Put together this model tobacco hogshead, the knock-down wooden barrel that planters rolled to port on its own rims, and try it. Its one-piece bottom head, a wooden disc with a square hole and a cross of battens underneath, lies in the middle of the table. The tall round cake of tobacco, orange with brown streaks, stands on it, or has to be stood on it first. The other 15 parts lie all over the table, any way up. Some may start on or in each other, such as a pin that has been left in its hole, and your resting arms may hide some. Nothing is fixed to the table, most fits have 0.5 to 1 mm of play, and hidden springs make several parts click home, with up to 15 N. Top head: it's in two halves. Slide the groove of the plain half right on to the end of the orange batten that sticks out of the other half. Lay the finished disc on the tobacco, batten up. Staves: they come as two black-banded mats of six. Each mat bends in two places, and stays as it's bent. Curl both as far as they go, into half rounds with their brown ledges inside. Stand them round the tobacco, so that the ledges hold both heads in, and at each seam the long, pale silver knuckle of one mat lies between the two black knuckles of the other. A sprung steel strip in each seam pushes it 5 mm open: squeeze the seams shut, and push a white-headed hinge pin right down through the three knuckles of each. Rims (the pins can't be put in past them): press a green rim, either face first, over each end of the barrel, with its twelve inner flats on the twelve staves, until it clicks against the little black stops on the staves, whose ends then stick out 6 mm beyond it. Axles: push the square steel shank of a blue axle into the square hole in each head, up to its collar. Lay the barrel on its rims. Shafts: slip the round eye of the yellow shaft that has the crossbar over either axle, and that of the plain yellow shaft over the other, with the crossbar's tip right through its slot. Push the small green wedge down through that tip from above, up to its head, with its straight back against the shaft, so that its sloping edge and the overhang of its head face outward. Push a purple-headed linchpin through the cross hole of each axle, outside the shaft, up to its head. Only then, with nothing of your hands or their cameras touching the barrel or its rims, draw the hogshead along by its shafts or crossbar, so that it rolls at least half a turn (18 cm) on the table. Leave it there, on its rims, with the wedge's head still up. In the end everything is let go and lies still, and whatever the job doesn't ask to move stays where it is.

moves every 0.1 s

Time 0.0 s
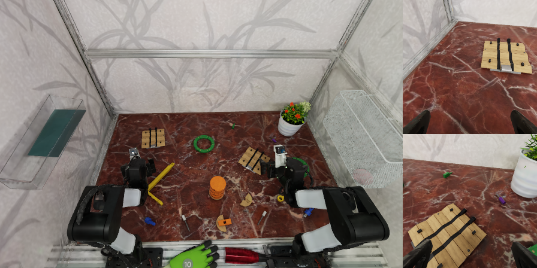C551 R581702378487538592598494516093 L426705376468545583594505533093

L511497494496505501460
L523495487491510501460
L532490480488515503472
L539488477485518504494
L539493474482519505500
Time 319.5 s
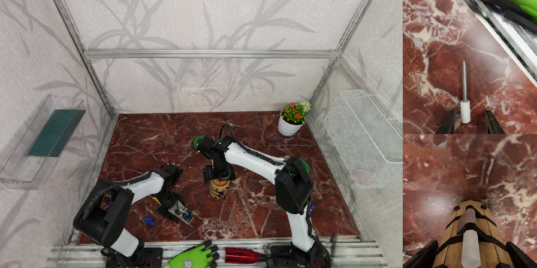C551 R520706349500600500599500515079 L481722316533590472438498422034

L503500505502499499495
L502500504501499499490
L501499503501499499490
L501499501500500500490
L500499500500500500490
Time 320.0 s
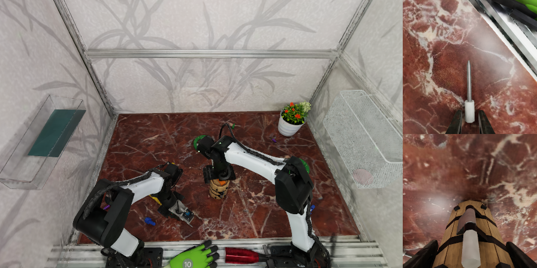C551 R520706349500600500599500515079 L482722316534590473438500421017

L500499501500500500490
L500499501500500500492
L500499501500500500494
L500499500500500500495
L500499500500500500495
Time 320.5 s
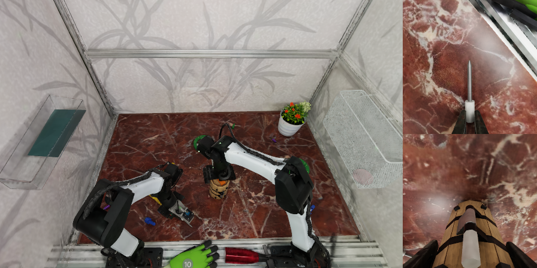C551 R520706349500600500599500515079 L482722316534590473438500421009

L500499500500500500495
L500499500500500500505
hold
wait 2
L501488501503501501500
L501477501505502503500
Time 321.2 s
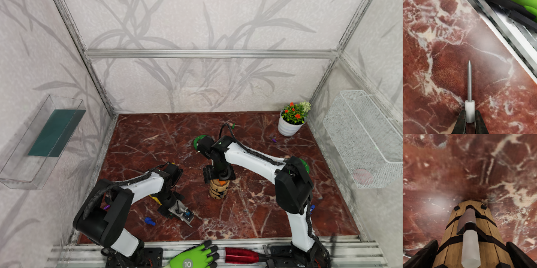C551 R520706349500600500599500515079 L482720316534590473438499421010

L503468503512505506500
L502466505518507510500
L500469505520507513500
L498472507521506516500
L500473511522505516500
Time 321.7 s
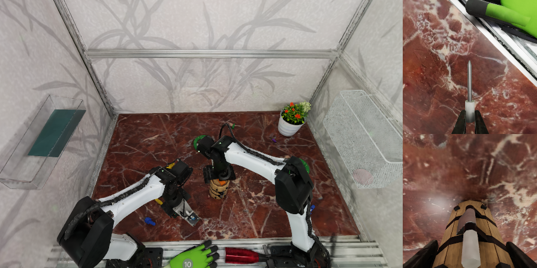C551 R520706349500600500599500515079 L486708316524596488428509431010

L503473514524505516500
L506474517525505516500
L508474520526505515500
L511475522527504515500
L513478524527504515500
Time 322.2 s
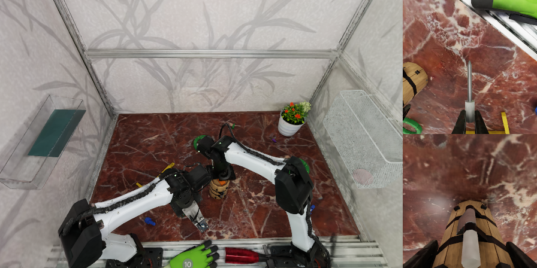C551 R520706349500600500599500515079 L493698318508599511418513444010

L515481525528504515500
L516482526528504514500
L518480527529504513500
L520479528529504513500
L522478528530505512500
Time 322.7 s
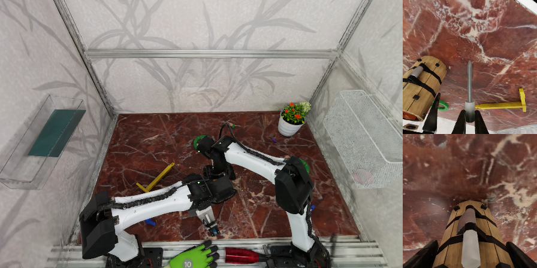C551 R520706349500600500599500515079 L502693322495593536410512458010

L522478528530506512500
L522477528531506512500
L523475528531506512500
L524474527531507512500
L524473526531508512500
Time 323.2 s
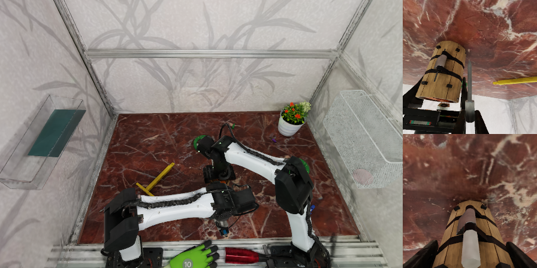C551 R520706349500600500599500515079 L512689327488579560405508471010

L515477522525505509500
L515479521523505508500
L514480520522505508500
L517481519522506507500
L515483516519505506500
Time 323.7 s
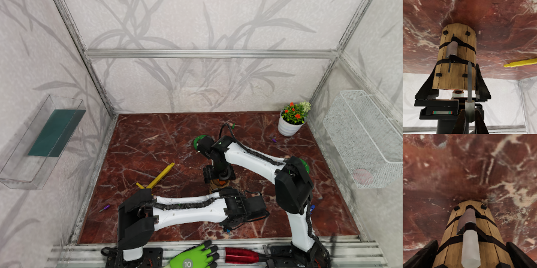C551 R520706349500600500599500515079 L517687331486566574402502479010

L513486515518504504500
L512488514517503502500
L512491513516503502500
L511493512515503503500
L510496511515503503500
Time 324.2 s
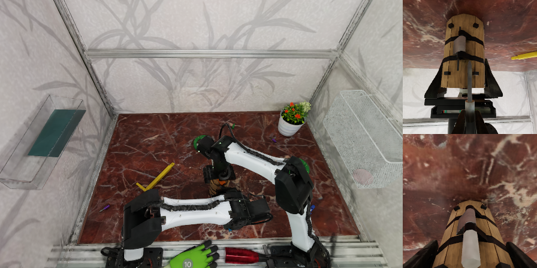C551 R520706349500600500599500515079 L520687333486559579401500483010

L508496511514502503500
L505495509513501503500
L503494508511501502500
L502493507510501502500
L501492507510501501500
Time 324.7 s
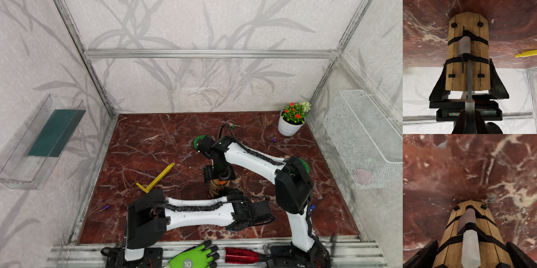C551 R520706349500600500599500515079 L522688334487556582401499485010

L500492507510500502500
L500492507510500502500
L500492506509500501500
L499494505507500501500
L499496504505500501500
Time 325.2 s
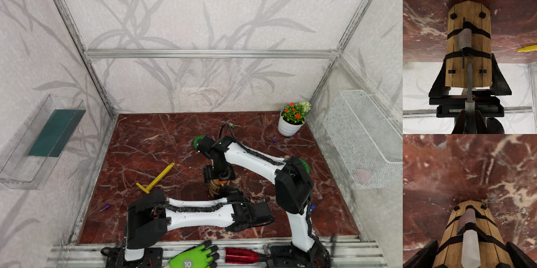C551 R520706349500600500599500515079 L522687336487551585401499485010

L499497503
L500498501
hold
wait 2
L501502498499499501500
L502505497499497501500
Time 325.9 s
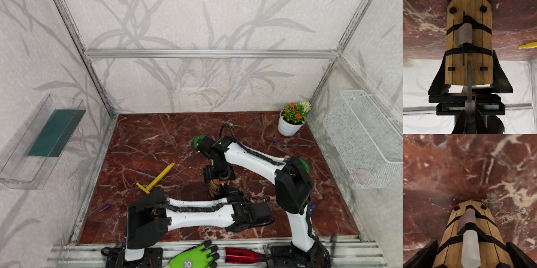C551 R520706349500600500599500515079 L522687336486549586401498485010

L504506496499496501500
L505502496500496499500
L503497498500497498500
L501496498499498498500
L501496499
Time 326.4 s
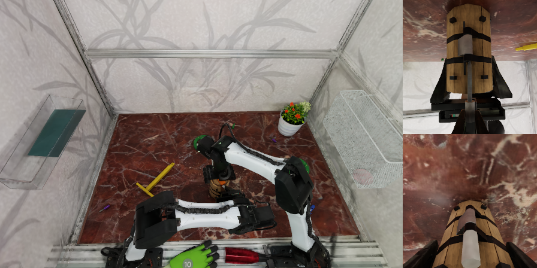C551 R520706349500600500599500515079 L523689335483548586402497483010

L501496499
L501496500
L501497500
hold
hold
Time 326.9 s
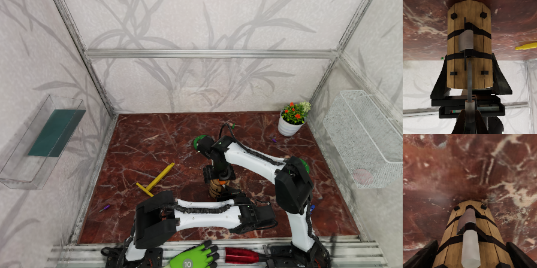C551 R520706349500600500599500515079 L523687335483548586402497482010

hold
hold
hold
hold
hold
hold
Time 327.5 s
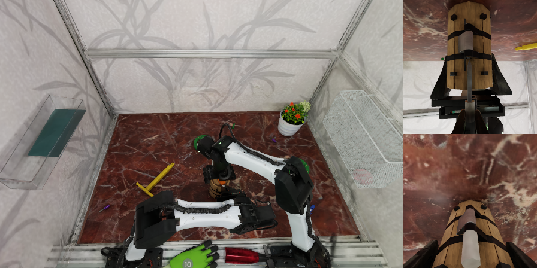C551 R520706349500600500599500515079 L523688335483549586402497482010

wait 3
L501502500
L501504500
L501506500
L500508500
L500510500
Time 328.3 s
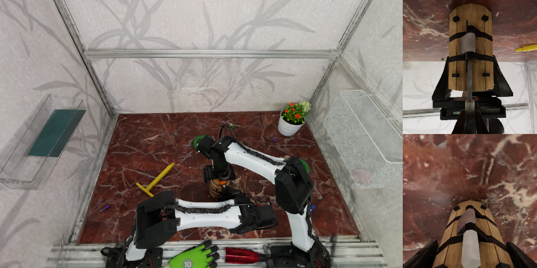C551 R520706349500600500599500515079 L524688335483549586402498482010

L499511500
L498511500
L496510499
L496509499
L496509499
L496509500
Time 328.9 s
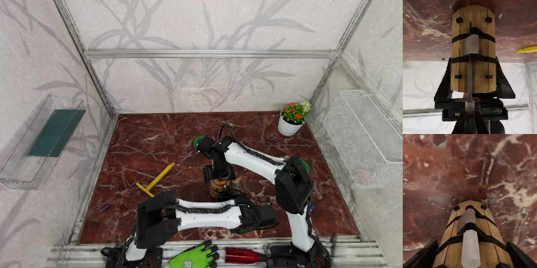C551 R520706349500600500599500515079 L524689335484549586402500482010

L496509500
L496509499
L496509498
L497509498
L497509498497500501500
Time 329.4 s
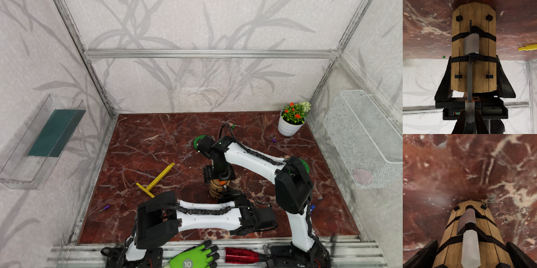C551 R520706349500600500599500515079 L524689335484546587402499483010

L497509498497499501500
L497509498496499501500
L497509498496499501500
L497509498496500501500
L497505498496500501500
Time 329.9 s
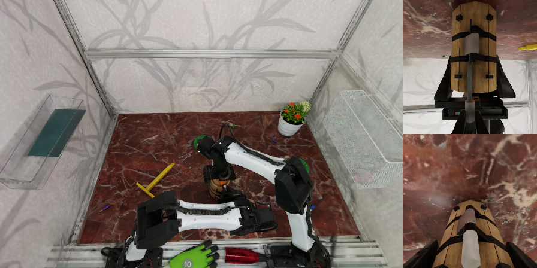C551 R520706349500600500599500515079 L524689335484546588402500483010

L497500498496500501500
L497496498496500501500
L497493498496500501500
L497493498496500501500
L497493498496500501500
L497493498497500501500
L498494498497500501500
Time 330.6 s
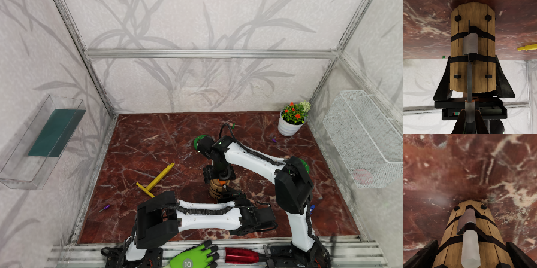C551 R520706349500600500599500515079 L524689335484546587402499482010

L498494498
L498494498
L499494499
L501493499
L501493500
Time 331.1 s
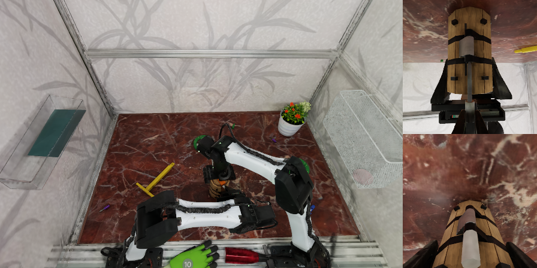C551 R520706349500600500599500514079 L523689335483550585402498481010

L500493500
L500493500
L500494500
L500494500
L501495500
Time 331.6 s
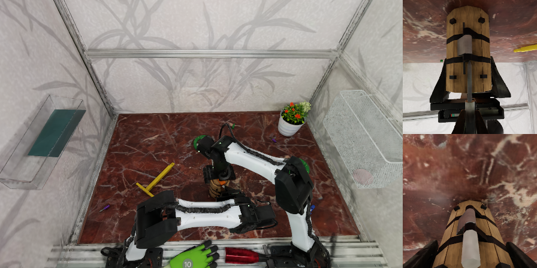C551 R520706349500600500599500514079 L523689335482550585402496481010

L501495501
L502495502502500498500
L502496502502500498500
L502497502
L502498502
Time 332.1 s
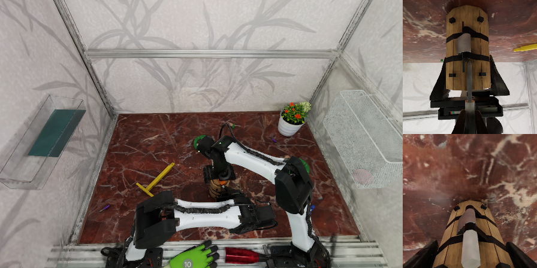C551 R520706349500600500599500514079 L523688334483550585402497482010

L502498502
L502498502
L501498502
L500498502
L500498502
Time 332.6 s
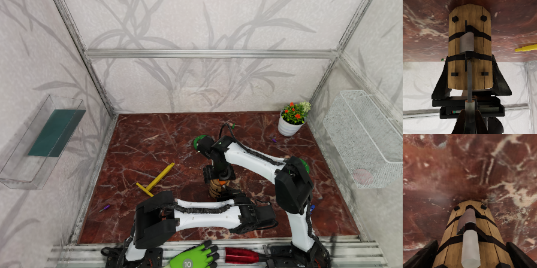C551 R520706349500600500599500514079 L523688335483550585402498482010

hold
hold
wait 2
L499501501
L497502503
L497502503
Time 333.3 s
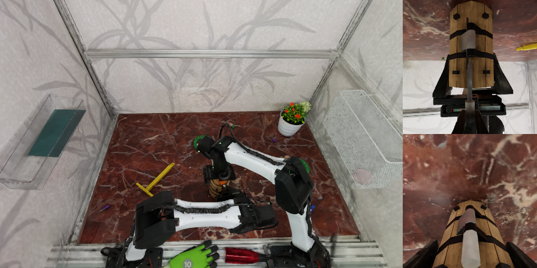C551 R520706349500600500599500514079 L524687335484549586402499482010

L497502502
L496504501
L496506501
L495506501
L495506501
L496505501
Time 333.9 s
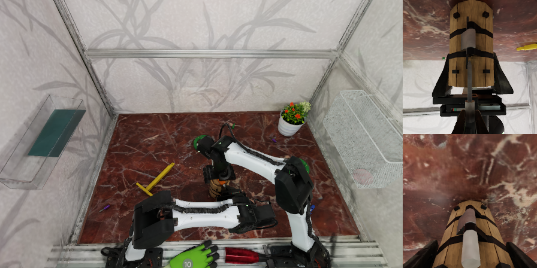C551 R520706349500600500599500514079 L523687335484549586402499483010

L498503501
L499502500
L500502500
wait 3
L500503500
L500505500
L500508500
L500509500
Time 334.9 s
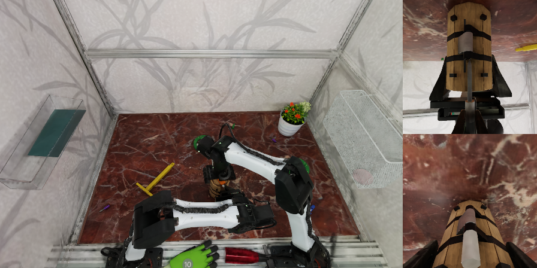C551 R520706349500600500599500514079 L523688335484549586402498482010

L501509500
L501509500
L501508500
L501507500
L501505500
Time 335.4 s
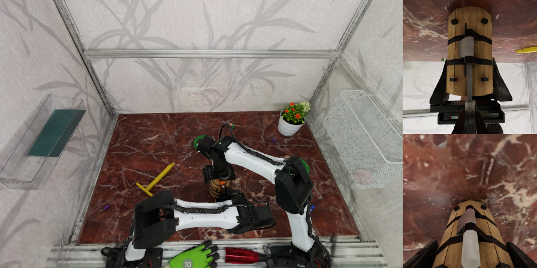C551 R520706349500600500599500514079 L523690335484549586402499482010

L500505500
L500505500
L500505500
L500505500
L500504500
L500504500
L500503500
L500503500
L500503500
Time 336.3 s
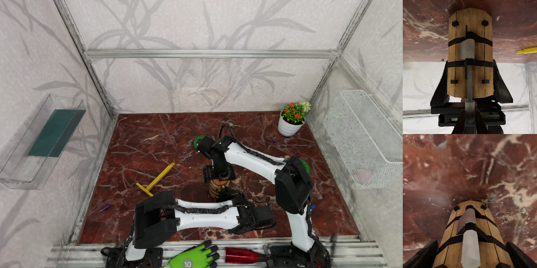C551 R520706349500600500599500514079 L523690335484549586402499482010

L500502500
hold
L499498500
L499497500
L499498500
L499498500
L499498500
L499498500
L499498500
L499498500
L499498500
L499498500
L499498500
L499504500500499500500
L499509500
L499515500
L500520500500498500500
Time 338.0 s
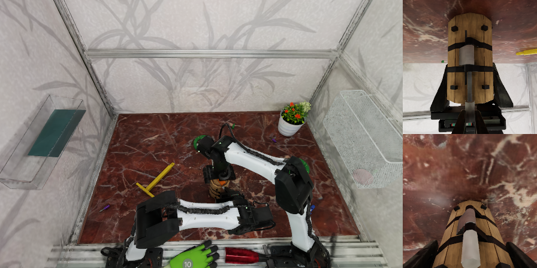C551 R520706349500600500599500514079 L523692335484549586402498482010

L500523500
L500524500
L500523500
L500520500
L500520500500498502500
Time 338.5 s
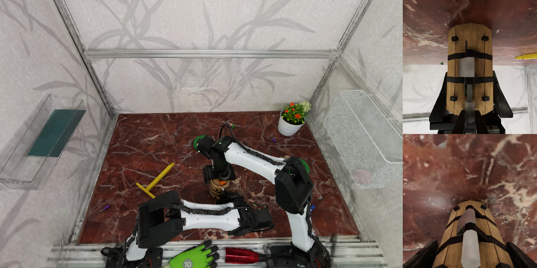C551 R520706349500600500599500514079 L523696335483549586402499481010

L500521500
L500522500
L500520500
L500516500
L500513500
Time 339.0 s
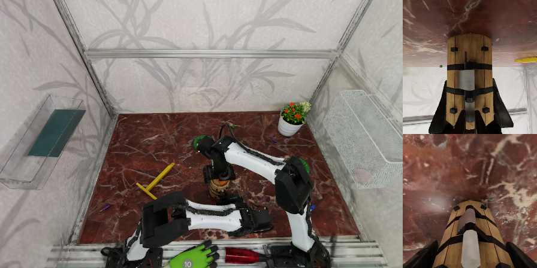C551 R520706349500600500599500514079 L523699335482549585402498480010

L500512500
L500511500
L500511500
L500511500
L500510500
L500507500
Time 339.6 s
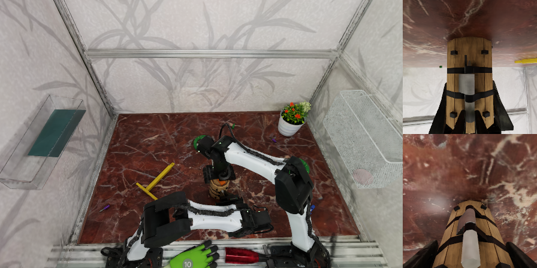C551 R520706349500600500599500514079 L523700335482548586402498480010

L500507500
L500504500
L500501500
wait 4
L500502500500500500514
L500502500500500500510
L500501500500500500506
L501498499
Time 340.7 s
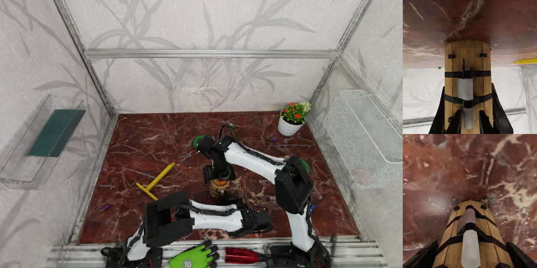C551 R520706349500600500599500514079 L522702336480548585402497479020

L502497498
L502497498
L502497499
L504491487
L507485476500501499500
L501479467497499498500
L495477464495496497500
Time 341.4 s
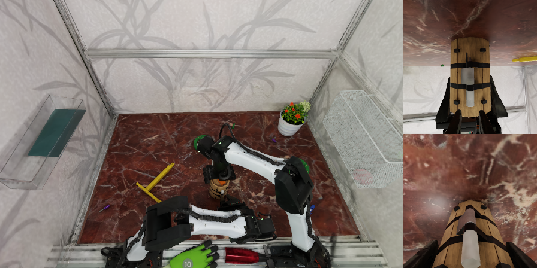C551 R520706349500600500599500514079 L524698329482548586402498480020

L474482473491491496500
L460484481489487495500
L454484486488486493500
L450486488487486492500
L449490490486486492500
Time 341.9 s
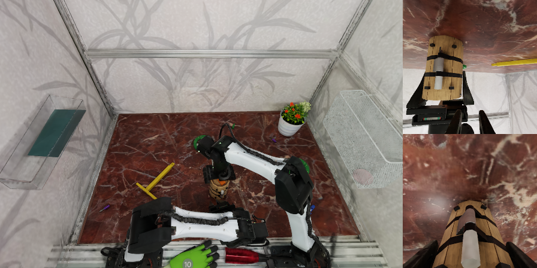C551 R520706349500600500599500514079 L511693323475559577405502468020

L451494490487487493500
L452495490487487492500
L453496489487488492500
L454496489487488492500
L454495489487488492524
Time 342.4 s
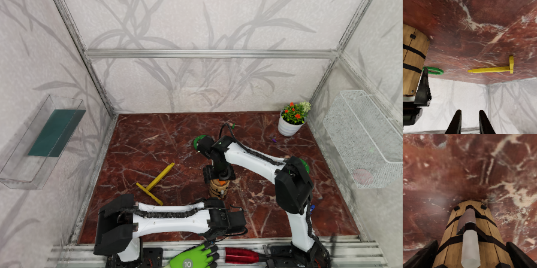C551 R520706349500600500599500514079 L493690321470571564412506453025

L454496488486488491524
L454497488486489492514
L454497488487489491500
L455498490487490492500
L457499491487491492500
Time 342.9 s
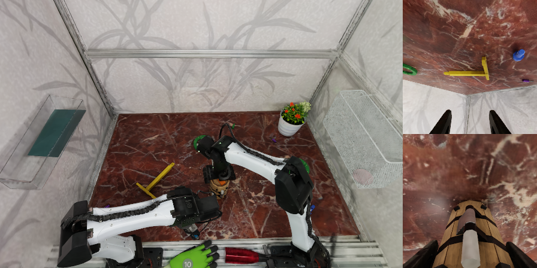C551 R520706349500600500599500514079 L474687319471581550423511437043

L460499500486492492500
L464500509486493491500
L470501514487495491500
L480502521488498490500
L490503529489500488500
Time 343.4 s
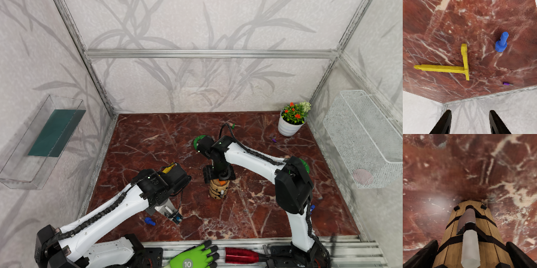C551 R520706349500600500599500514079 L457686324470590532438507422043

L495502535491500487500
L501499542493500485500
L503496546495500484500
L503495548496500483500
L502495548496499483500
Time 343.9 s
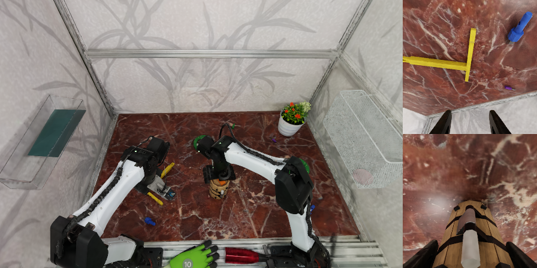C551 R520706349500600500599500514079 L449688339478596517450503414044

L502495548497498482500
L502495548497498483500
L508497548497497482500
L514499549497497482500
L517501546497496482500
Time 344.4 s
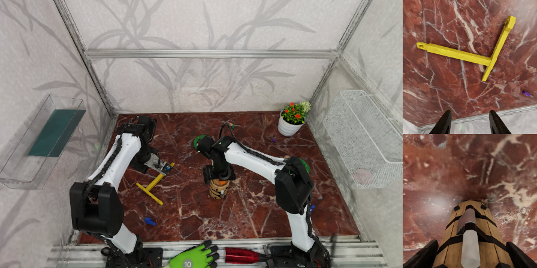C551 R520706349500600500599500514079 L447688358491599509460504409044

L527503539497495482500
L535504533497494482500
L542505531496493482500
L546506530496492482500
L549507529496491481500
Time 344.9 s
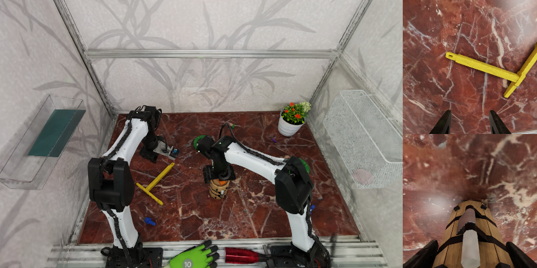C551 R520706349500600500599500514079 L456693372505600503469504405044

L549507526496490481500
L548506527496490481500
L549505528497490480500
L549505528497490480500
L550505528497490480500
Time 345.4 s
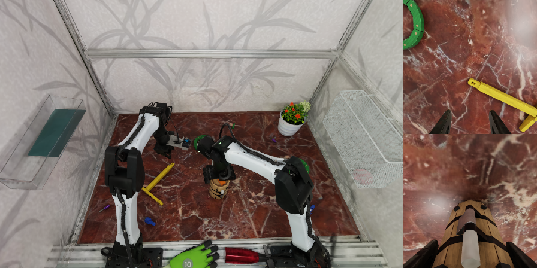C551 R520706349500600500599500514079 L470698381520598498482502402044

L551505531498490480500
L551504532498491480500
L551505531498491479500
L551505530499491479500
L548504528499492480500
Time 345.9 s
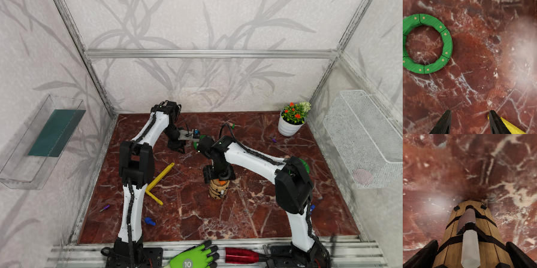C551 R520706349500600500599500514079 L484704392535594497495499400044

L540500522500494482500
L536500519501496484500
L532500514502497485500
L531501514502497486500
L530502513502498487500
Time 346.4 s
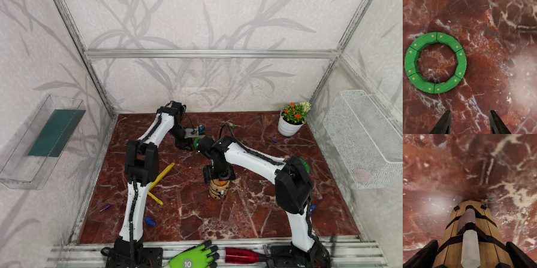C551 R520706349500600500599500514079 L492707397544590500502498400044

L527504510501499488500
L524505509501500489500
L522503508502500489500
L521502508502500489500
L521502506501501490500
